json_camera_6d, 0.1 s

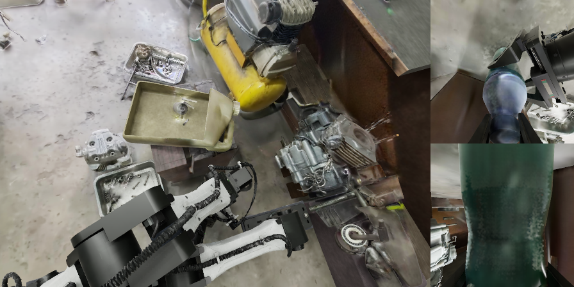R -35 219 773, 22 -69 68, -95 -31 -1, 68. L -19 188 679, -13 33 94, -76 57 -31, 29. Camera 928, 13 -34 -93
{"right": {"position": [-0.035, 0.219, 0.773], "rotation": [-0.218, 0.648, 0.730, -0.950, -0.312, -0.006], "gripper": 0.068}, "left": {"position": [-0.019, 0.188, 0.679], "rotation": [0.633, 0.754, -0.177, -0.763, 0.569, -0.307], "gripper": 0.029}}

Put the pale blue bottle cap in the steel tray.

{"right": {"position": [-0.044, 0.219, 0.772], "rotation": [-0.224, 0.649, 0.727, -0.948, -0.318, -0.008], "gripper": 0.027}, "left": {"position": [-0.030, 0.185, 0.676], "rotation": [0.633, 0.753, -0.181, -0.762, 0.564, -0.319], "gripper": 0.000}}
